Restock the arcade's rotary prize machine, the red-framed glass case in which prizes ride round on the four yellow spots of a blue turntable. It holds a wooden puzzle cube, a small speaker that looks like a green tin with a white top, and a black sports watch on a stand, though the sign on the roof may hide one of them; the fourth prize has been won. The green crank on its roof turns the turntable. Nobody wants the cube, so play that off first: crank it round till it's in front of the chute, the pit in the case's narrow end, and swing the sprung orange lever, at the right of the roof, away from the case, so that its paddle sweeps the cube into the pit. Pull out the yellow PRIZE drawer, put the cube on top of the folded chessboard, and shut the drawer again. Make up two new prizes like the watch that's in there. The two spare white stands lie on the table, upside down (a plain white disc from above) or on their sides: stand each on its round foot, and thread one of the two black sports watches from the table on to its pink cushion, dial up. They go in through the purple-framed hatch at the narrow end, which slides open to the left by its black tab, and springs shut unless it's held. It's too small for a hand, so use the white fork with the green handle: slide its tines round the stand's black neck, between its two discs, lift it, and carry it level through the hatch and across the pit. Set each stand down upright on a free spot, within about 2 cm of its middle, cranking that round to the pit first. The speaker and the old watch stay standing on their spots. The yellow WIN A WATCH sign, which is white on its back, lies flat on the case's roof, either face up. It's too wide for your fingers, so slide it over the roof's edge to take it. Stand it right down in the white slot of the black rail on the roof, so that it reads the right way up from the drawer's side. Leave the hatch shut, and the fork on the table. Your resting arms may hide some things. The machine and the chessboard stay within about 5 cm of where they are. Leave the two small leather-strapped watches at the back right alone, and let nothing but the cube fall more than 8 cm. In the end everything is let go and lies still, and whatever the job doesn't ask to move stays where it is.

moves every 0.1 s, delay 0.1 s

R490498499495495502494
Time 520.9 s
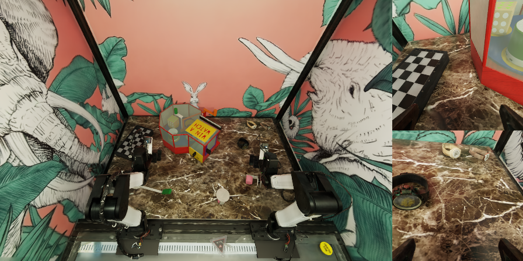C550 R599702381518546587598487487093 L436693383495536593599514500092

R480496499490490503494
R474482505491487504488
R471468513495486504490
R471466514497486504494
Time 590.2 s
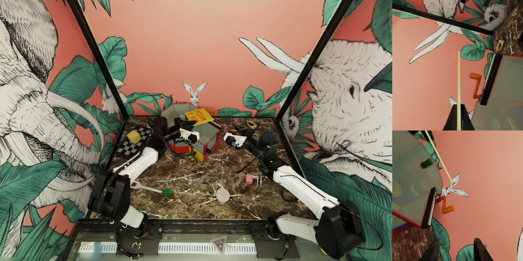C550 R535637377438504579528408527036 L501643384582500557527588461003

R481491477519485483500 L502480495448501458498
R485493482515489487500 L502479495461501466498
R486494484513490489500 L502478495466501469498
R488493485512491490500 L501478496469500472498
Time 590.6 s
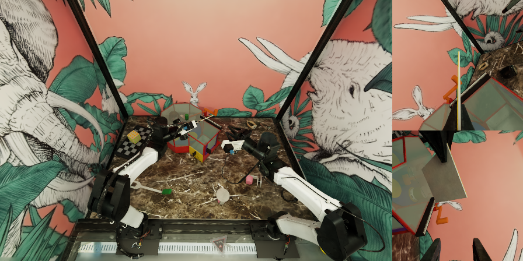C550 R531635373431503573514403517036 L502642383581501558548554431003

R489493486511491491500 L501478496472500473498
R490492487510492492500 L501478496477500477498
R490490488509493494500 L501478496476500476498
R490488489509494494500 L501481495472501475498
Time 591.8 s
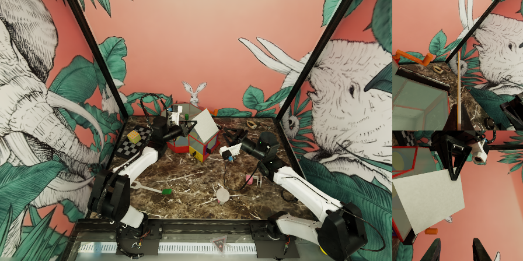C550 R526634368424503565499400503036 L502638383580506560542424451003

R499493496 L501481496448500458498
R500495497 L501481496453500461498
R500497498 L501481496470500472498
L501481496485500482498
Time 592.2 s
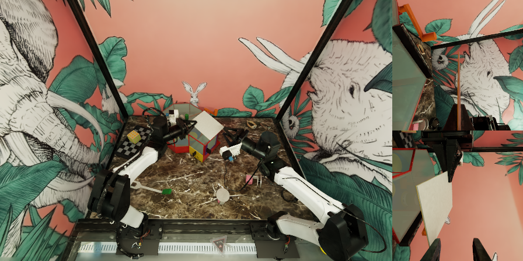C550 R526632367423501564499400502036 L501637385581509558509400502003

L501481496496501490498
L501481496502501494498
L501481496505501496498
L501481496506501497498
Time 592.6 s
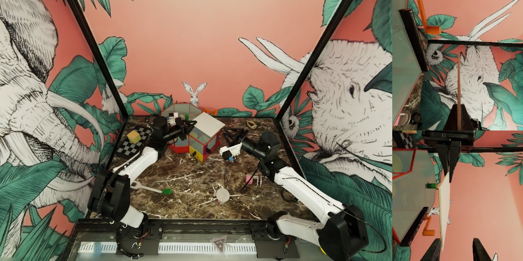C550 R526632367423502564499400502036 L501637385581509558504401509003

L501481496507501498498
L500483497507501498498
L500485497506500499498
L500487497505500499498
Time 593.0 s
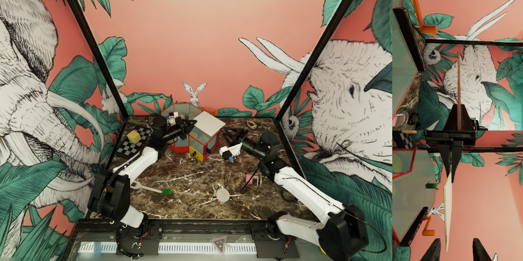C550 R526632367423502564499400502036 L501635384582506558503400506003

L500491497503500500498
L499494499
L499497500
hold
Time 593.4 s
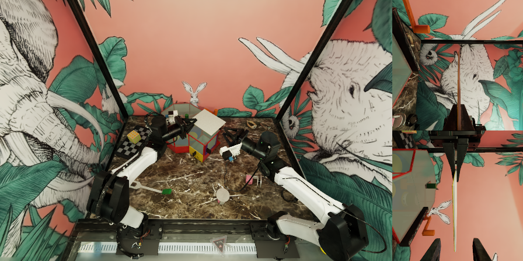C550 R526632367423502564499400502036 L501632384582503558502400503003

hold
L500502501
L500502501
L500503501
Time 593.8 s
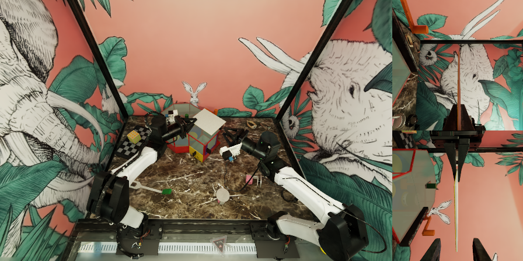C550 R526632367423502564499400502036 L501631384582503558502400502003

L500503500
L500503500
L500503500
hold
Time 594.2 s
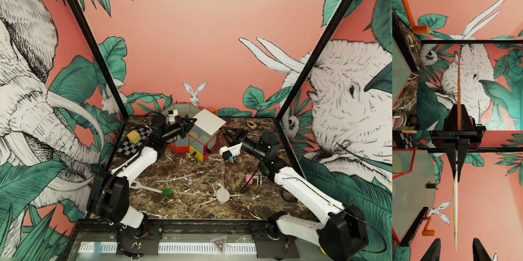C550 R526632367423502564499400502036 L501632384582504558503400503003

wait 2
R492500506501502502500
R485499512502505503500
R478501519501504503500
R477505525499505502500
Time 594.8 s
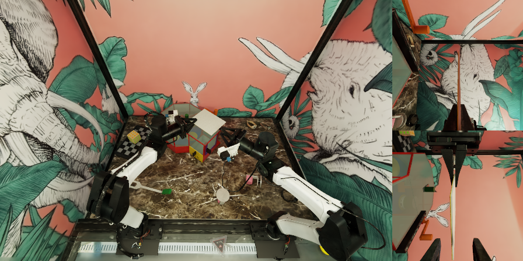C550 R520632367422500563500400500036 L501632384582504558503400503003

R484504524499505502500
R489502519499504502500
R494501514500503502500
R496501512499503501500
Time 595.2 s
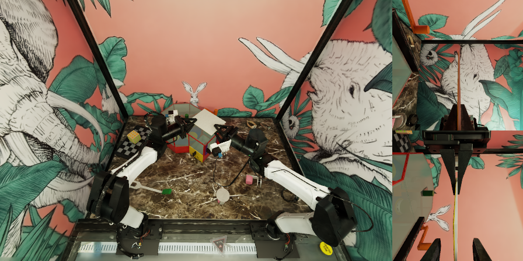C550 R515632373424499565501400500036 L501632384582504558503400503003

R497503510
R498504508
R500507507
R500509506498502500500
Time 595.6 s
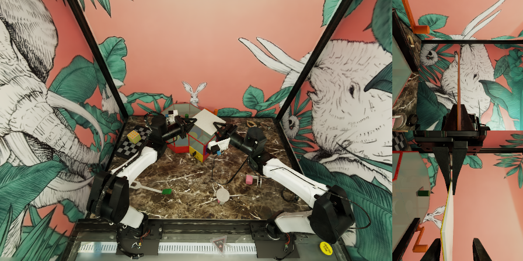C550 R515631373424498565501400499036 L501632384582504558503400503003

R500509506498502500464
R500509506498502500464
R500508505498502500485
R502502504 L500504500
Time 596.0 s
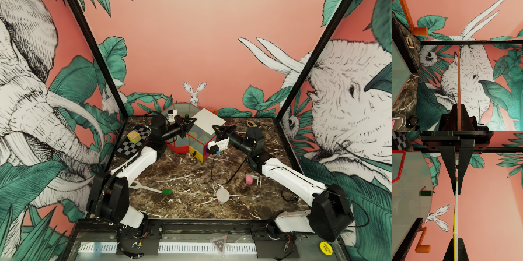C550 R514632374424500565500400500003 L500631384581503558503400502003

R502502503 L500504500
R502502503 L501503500
R502502503 L501503500
R502501503 L501503500
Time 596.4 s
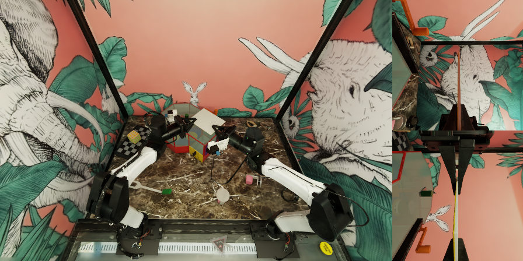C550 R514633374424500565501400501003 L500632384581504559503400502003

R502501503 L501502500499500500531
R503500502 L501502500499500499531
L501502500499500499521
R499500496
R498500495501497499498
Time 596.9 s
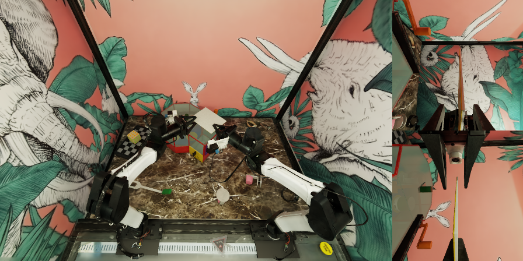C550 R515633376427500568502400502003 L500632384581504558502400504032

R498500495501497499498
R498499496501497500498 L494500494501501500500
R498498496501497500498 L487501487500503500500
R498498497 L478500482
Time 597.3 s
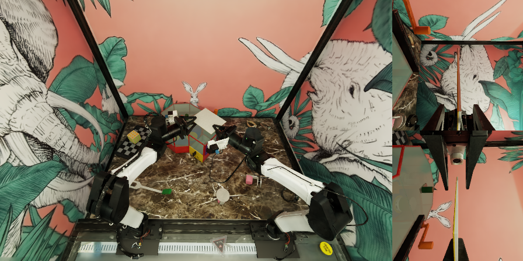C550 R515634376426500567502400502003 L500634382582505557502400505032

R498497497500498501498 L471494479
R500498500497499503498 L468492481502499500500
R501498502495499505498 L471495483
R502499505491499508498 L482499489
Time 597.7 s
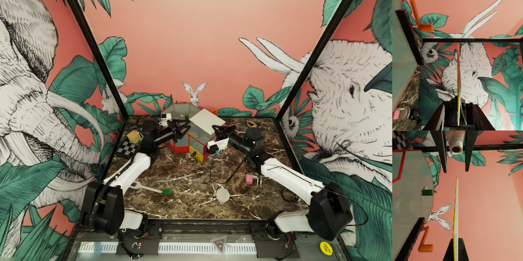C550 R514633375424500565504400504003 L490631376582502558501400501032

R501499507489499510498 L490502495
R502500512485499514498 L496504498
R502502516482499516498 L497505499
R503502519479499518498 L496505500
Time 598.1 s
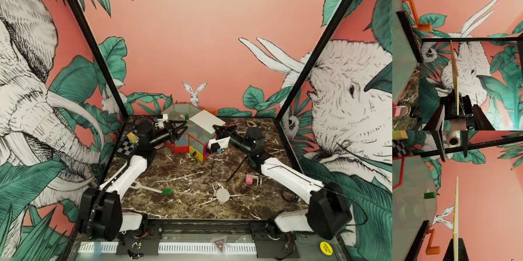C550 R515635377424500565513402515003 L489631375582502557502400501032

R503498520478499519498 L496504500
R503494519478499521498 L497503500
R502494519478499521498 L498501500
R502497519478499521498
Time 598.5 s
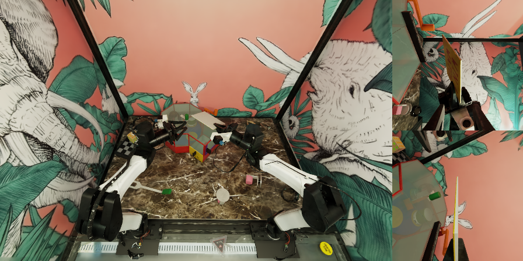C550 R518636383424501565529411535003 L489633375582504557502400504032

R502499520477499521498
R503499520477499521498
R503498520477499521498
R503497520477499521498
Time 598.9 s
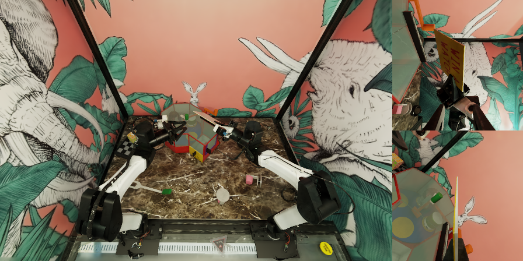C550 R520638390424501565545430555003 L488632375582504557502400504032

R503497520477498521498
R503498520477498521498
R503499520477499521498
R502500520477499521498
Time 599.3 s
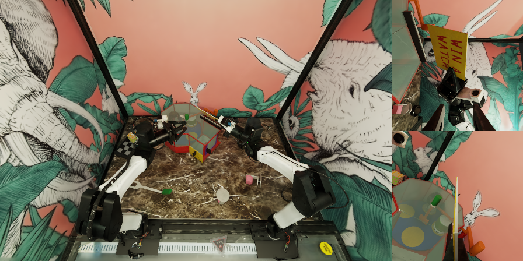C550 R522639395423501564556453568003 L488632375582504557502400504032

R502500520477499521498
R503500521477499521498
R504500521477499520498
R504497521480499519498
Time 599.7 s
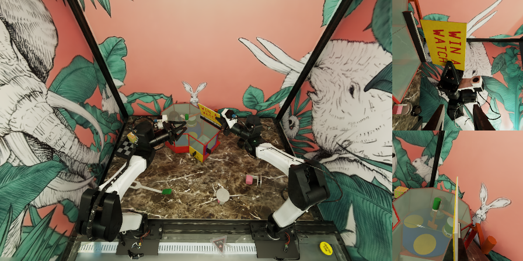C550 R523641400423501563562477575003 L488632375582504557502400504032

R504495520483499518498
R502496515489499513498
R501500510492500509498
R500503507495500505498
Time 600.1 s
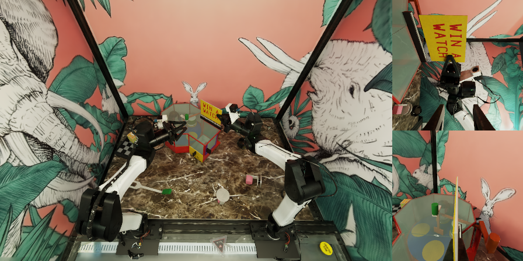C550 R525641405423499563563495577003 L488632375582504557502400504032

R499506507496500503498
R500510507496500502498
R500513507496501501498
R501514507496501501498
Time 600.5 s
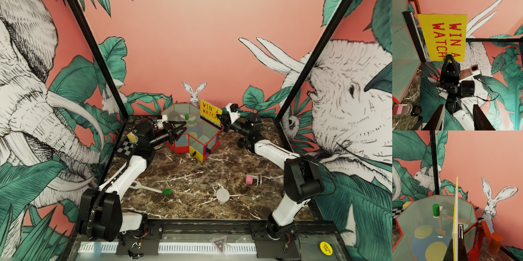C550 R524642405422498563563498578003 L488632375582504557502400504032

R501513506496501501498
R501513506496501501498
R501512505496501500498
R501511505497501500498
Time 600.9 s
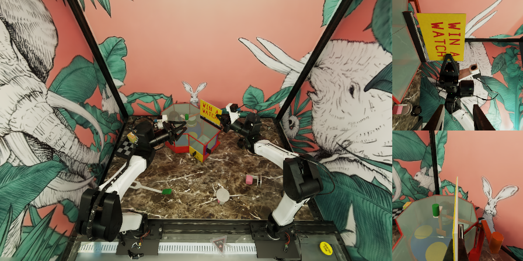C550 R524642405422498563563499578003 L488632375582504557502400504032

R501511505497501500498
R501511505497501500498
R501510505497501500498
R502507503
